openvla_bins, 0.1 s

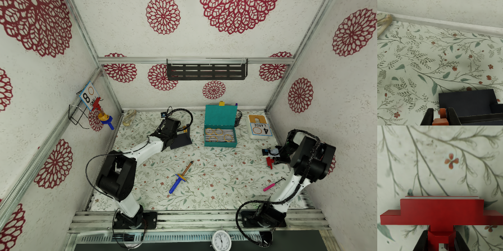R 524 214 943, -9 63 77, 13 -76 64, 25. L -129 25 913, -18 -22 96, 98 -17 14, 14. Camera 885, 0 -64 -77

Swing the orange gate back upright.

128 128 128 128 128 128 38 128 128 128 128 128 128 30
